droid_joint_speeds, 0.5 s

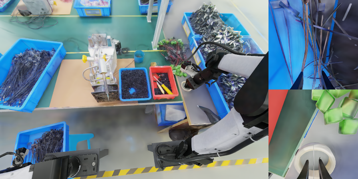R joints -27 110 69 -43 -9 -53, 334 -365 26, 17 9 -98, 45 -89 -1, 15. L joints 94 155 72 -7 4 84, -16 580 -235, 6 1 -100, 17 -98 0, 30. Camera 59 -7 565, 45 -8 -89, -9 -100 4

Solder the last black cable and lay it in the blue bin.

[0.00, 0.00, 0.00, 0.00, 0.00, 0.00, 0.83, 0.00, 0.00, 0.00, 0.00, 0.00, -0.01, 0.67]
